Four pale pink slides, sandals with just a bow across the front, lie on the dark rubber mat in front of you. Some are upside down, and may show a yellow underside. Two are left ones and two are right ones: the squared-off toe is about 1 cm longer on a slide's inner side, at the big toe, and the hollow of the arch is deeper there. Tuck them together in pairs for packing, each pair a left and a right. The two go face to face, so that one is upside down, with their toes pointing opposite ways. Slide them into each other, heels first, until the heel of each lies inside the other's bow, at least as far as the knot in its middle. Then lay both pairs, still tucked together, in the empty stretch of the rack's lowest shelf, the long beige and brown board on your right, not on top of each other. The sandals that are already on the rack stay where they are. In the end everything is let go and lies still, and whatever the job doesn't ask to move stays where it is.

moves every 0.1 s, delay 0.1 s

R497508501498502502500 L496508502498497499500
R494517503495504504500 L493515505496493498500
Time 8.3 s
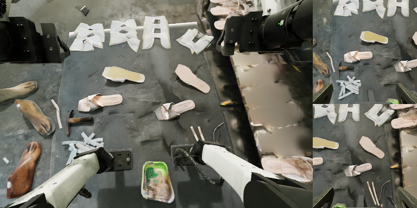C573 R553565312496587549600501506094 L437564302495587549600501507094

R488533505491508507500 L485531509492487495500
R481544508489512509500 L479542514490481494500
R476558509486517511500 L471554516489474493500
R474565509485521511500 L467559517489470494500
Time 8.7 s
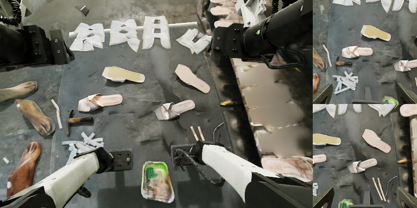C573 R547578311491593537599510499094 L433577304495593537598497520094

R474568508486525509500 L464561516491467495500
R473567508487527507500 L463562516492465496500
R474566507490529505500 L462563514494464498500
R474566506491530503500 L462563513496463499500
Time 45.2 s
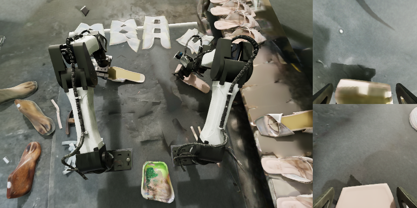C573 R540678368446575538551495586093 L427677356488599499508502600094

R505504497 L504511499
R505504497 L504511499
R505504497 L504509499
R504504497 L503504501
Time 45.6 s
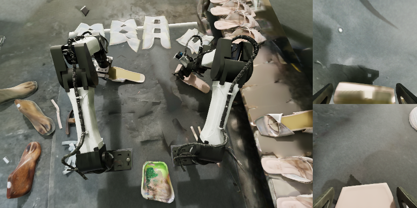C573 R540678368446575538552495585093 L428680355489599497509504600094

R503504497 L501499502
R502504497 L499497503
R501503497 L499498501
R500503497
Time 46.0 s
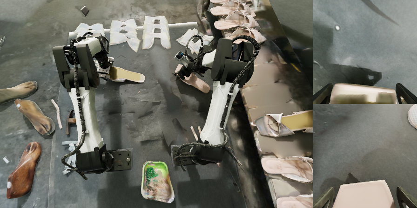C573 R541678368447576538553495585093 L429680356489599498510503599094

R500502497
R500501498 L499500498
L499500498
L499500498
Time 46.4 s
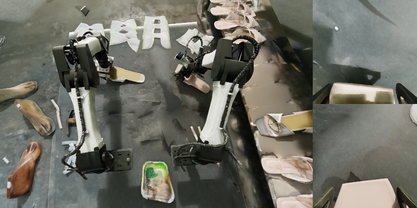C573 R541679367447576537553496585093 L429679356489599499510503599094

L499500498
L499500498
R500499501501500500460 L499500498499499500460
R500500501501500500460 L499500498499499500460
R499500500500499501470 L499500498499499500469
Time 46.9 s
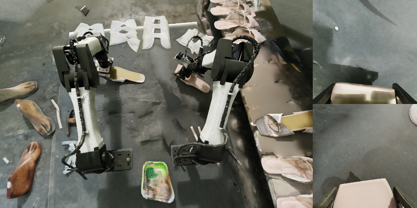C573 R541679367447576538553495585083 L429679356489599498510503599083

R499500500500500501470 L499500498499499500469
R499499500500499500470 L499500498499499500469
R500479507503500500490 L499480505502500500490
R501459513505500500490 L499461512505500500490
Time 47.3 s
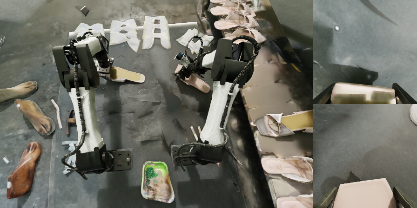C573 R541679367447576538553495585083 L429679356489599498510503599083

R500441513505501500490 L503437516508502499490
R498422513504501500490 L506414522511504499490
R490424503496505502490 L520397524514510494490
R483437491488508504490 L534392524516516489490
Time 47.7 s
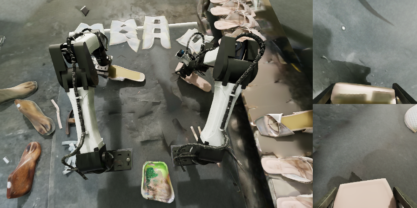C573 R541668368447576539555495583083 L429668357489599499511502599083

R477470472475514506490 L556404520518526483490
R470499456464518507490 L571419515518533480490
R473509451458522508490 L580430509519538478490
R479507454458525508490 L582434509521541477490
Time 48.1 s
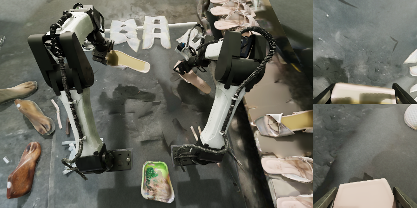C573 R535665360447581526566520572083 L445645362507599514535485593083

R490501461459529508490 L578429510526542478490
R496499463460532509490 L574420512531542479490
R500495465459533510490 L572412510536541480490
R502491467459534511490 L571407509539541480490
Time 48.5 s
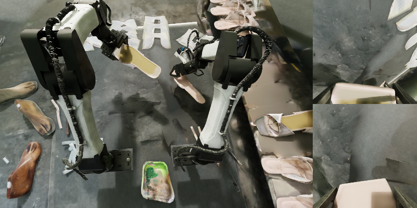C573 R533667350445583512579547539083 L465632362532592521561463570083

R503487468459536512490 L570408506542542481490
R503483471459537513490 L570409504544542481490
R498480472459536514490 L568413499545542482490
R494478472458534514490 L568413496547542482490
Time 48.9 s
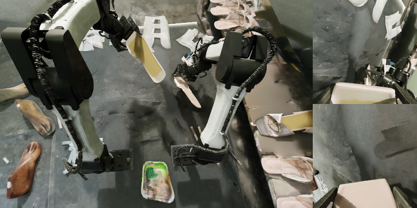C573 R537666342441581502580559491083 L483614362556577530571437530083

R492478474458533514490 L565411492550541482490
R491479476458533513490 L563409489552540482490
R492482476457532513490 L560406485554539483490
R493484477457532512490 L557402482557538483490
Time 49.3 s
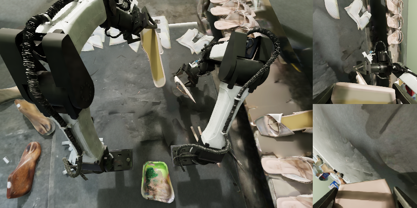C573 R537664337435576496568555452083 L498601361574560531566426488083

R496487480457532512490 L554404477558537484490
R498488481457531512490 L551406472558536484490
R499490484457531512490 L548408468558534484490
R499490485457531512490 L546410463558533484490
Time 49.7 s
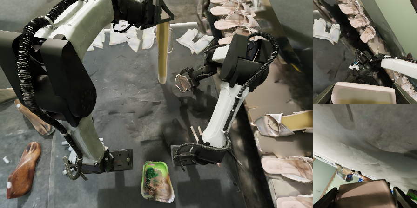C573 R539666331427567490541532415083 L515583357590537524543437435083

R496486487459530512490 L544415459558531484490
R493482490460529512490 L543420456558530484490
R486475493467523511490 L538435459549524486490
R480470495474518510490 L533449464541519488490
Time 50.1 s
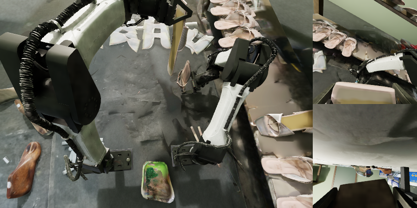C573 R540666329420560491514504401083 L529570350597520511518466408083

R481472496481511509490 L519458471531513490490
R485474495486507508490 L508460478524509492490
R487475496490504506490 L501461482520506493490
R488477496492502506490 L499462483517505493490
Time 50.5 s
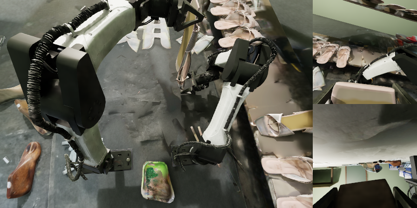C573 R538665329418557492505494400083 L534569347599515507510478403083

R488477496493502506490 L499463483516505494490
R489477496494501506490 L499464483515505494490
R490479496495501505490 L499465485514504495490
R494481497496501503490 L499471488511503495490
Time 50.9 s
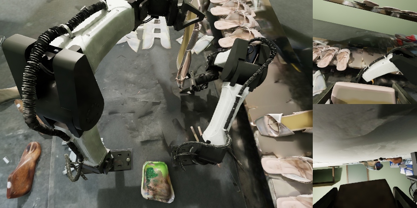C573 R536663328416553491504491401083 L534564344599512505507485401083

R497485498497500502490 L500484494507502497490
R500488499 L501497499503501499490
R500493499 L502505503
R501498501 L502507503
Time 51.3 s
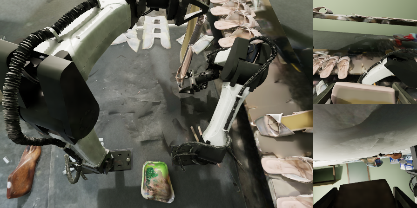C573 R535660327415551490504487401083 L534558342600508504504493400083

R501499502 L502507503
R502500503 L501507504
R502500503 L501507504
R502500503 L501506504
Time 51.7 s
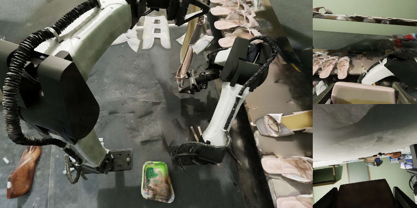C573 R535659327415551490504486401083 L534558342600508503504493400083

R501501501 L500506504
L501506504
L500506504
L500506504
L500505503
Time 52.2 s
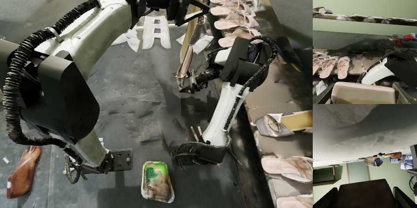C573 R535659328415551490504487401083 L534558342600508503504493400083

L500504503
L500502502
hold
hold
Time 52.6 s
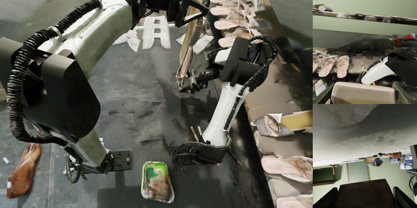C573 R535659328415551490504488401083 L534560342600509503504491400083

hold
hold
R496499502 L502502500500500499490
R492496504501500501490 L505505499
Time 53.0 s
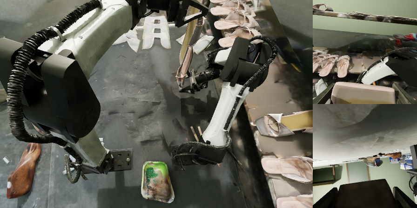C573 R535659328415551490504488401083 L534560343600509504505491401083

R491494504 L506507499499500498490
R492492504 L507510498
R494492504 L506511499
R495493503500502500490 L504508500
